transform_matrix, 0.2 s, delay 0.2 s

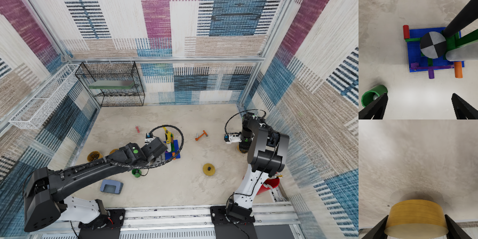R 334 -459 31, -9 -18 -98, 96 -29 -4, 70. L 245 69 130, 46 -3 -89, 4 -100 6, 87. Camera -45 -60 794, 62 -1 -78, -3 -100 -1
right matrix: 0.276 0.957 -0.093 0.334 0.940 -0.289 -0.182 -0.459 -0.201 -0.037 -0.979 0.031; gripper: 0.070
left matrix: 0.888 0.039 0.459 0.245 0.061 -0.998 -0.033 0.069 0.457 0.057 -0.888 0.130; gripper: 0.087

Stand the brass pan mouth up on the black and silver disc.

right matrix: 0.399 0.912 0.095 0.343 0.908 -0.407 0.102 -0.399 0.132 0.045 -0.990 0.095; gripper: 0.029
left matrix: 0.925 -0.172 0.338 0.270 -0.027 -0.918 -0.395 0.103 0.378 0.357 -0.854 0.179; gripper: 0.088
